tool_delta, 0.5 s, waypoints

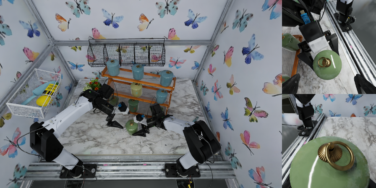R -45 739 329, -93 32 -18, -18 4 98, 75. L -91 645 339, 74 63 -23, -30 0 -95, 89. Camera 872, 0 78 63, 100 0 0

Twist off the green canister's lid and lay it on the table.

R516491499506506497459 L505505500497503499500
